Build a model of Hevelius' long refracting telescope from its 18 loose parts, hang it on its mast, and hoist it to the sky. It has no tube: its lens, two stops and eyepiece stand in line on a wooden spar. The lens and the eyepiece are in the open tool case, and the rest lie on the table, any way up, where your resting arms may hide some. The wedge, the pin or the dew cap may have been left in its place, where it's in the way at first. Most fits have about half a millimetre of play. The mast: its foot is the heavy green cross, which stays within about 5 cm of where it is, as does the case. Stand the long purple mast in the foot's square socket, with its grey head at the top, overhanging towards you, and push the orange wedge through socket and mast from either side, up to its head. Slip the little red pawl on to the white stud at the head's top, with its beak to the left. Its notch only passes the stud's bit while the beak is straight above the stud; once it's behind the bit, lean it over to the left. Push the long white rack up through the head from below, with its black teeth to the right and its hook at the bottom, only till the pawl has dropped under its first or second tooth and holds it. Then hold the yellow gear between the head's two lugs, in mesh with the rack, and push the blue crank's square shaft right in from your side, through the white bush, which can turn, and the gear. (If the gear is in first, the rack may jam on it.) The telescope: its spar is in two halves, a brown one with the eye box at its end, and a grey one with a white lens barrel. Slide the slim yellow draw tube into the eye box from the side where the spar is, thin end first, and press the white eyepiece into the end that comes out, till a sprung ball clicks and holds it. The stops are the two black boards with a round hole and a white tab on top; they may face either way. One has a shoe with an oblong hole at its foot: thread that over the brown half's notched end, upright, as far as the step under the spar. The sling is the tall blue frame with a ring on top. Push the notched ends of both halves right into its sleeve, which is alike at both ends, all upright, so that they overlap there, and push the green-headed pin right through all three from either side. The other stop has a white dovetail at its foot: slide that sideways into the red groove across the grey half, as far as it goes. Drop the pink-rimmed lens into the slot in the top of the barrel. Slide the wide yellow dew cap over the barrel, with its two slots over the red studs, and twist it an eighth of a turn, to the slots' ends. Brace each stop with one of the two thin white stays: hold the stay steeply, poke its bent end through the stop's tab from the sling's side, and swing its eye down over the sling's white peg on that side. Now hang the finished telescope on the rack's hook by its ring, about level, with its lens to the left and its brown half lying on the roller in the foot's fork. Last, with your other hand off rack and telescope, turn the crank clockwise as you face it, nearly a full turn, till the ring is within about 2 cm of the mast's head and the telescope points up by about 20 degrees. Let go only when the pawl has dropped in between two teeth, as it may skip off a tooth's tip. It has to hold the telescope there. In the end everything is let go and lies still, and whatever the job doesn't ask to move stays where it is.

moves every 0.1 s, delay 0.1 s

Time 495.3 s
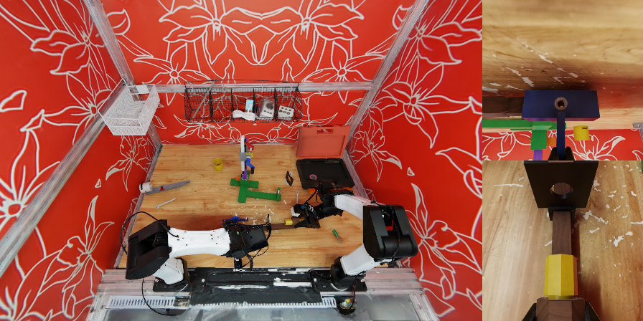C550 R556710339427568492491502600032 L494706329492578563400497491006

R499502499499500501490 L513498502501502494495
R498502499 L514498503501502495495
R498502499 L515498503501502495495
R498502499 L517498503501501495495
R497502499498500502490 L518498503501501495495
R497502499498500503490 L519498503501501495495
R496502499498500503490 L521498503501502495495
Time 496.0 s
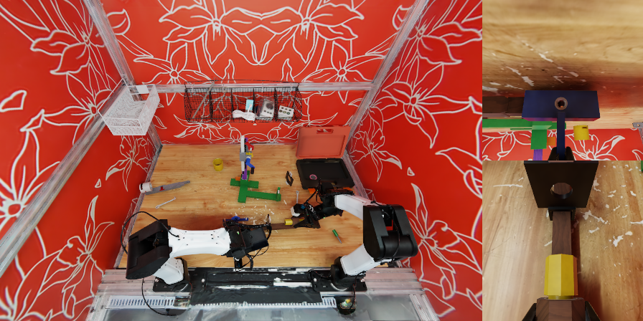C550 R556710339427567492492503600032 L494705329491577563401496490006

R496502498499500503490 L522498502500502494495
R496502498 L521499502500502494495
R496502498 L521500502500502494495
R496502498 L521500502500502494495
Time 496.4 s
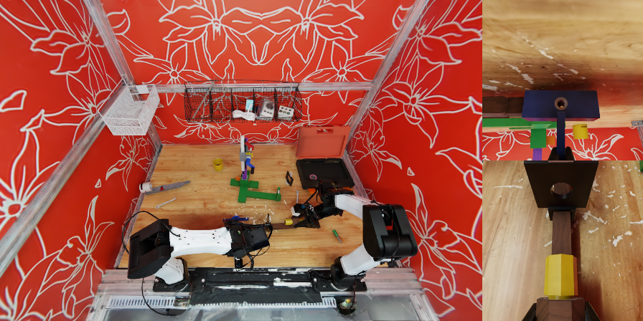C550 R557710339426567492492503600032 L494705329490577563401495490006

R496502498 L521500502500502493495
R496502498 L521500502500503493495
R496502498 L521500502500503493495
R496502498 L521500502500503493495
R496502498 L521500502500503493495
R496502498 L522500502500503493495
R496502498 L521500502500503493495
R496502498 L521500502500503493495
R496502498 L522500502500503493495
R496502498 L521500502500503493495
R500500500500500500490 L500500500500500500495
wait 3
L498500501500501499495
L496500502499501498495
L495500502499502497495
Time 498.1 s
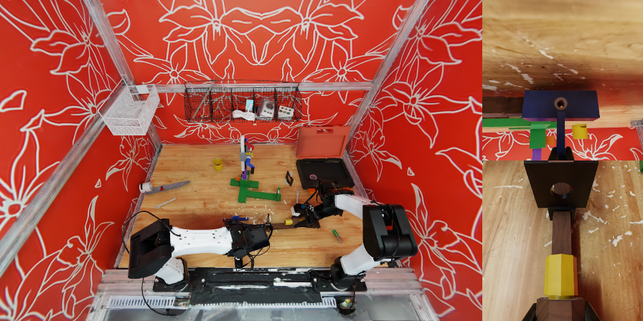C550 R557710339426567492492503600032 L494705329490577563401495489006

L494501502499503497495
L497501501500502498495
L499501500
L498501501501501498495
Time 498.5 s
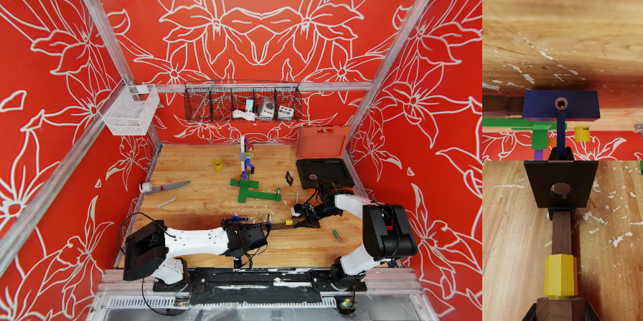C550 R556710339426567492492502600032 L494705329493578562400498491006

L497502503501501497495
L498501504501502498495
L500501503500503499495
L502501502500502501495
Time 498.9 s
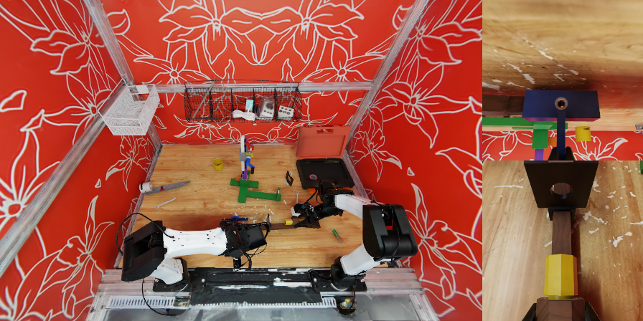C550 R556710339426567492492503600032 L493705329494578562400498492006

L504501500
L504501499500500499495
L504501500
L503501502500500497495
L503502503500501496495
L504501503500502497495
L505501502500503498495
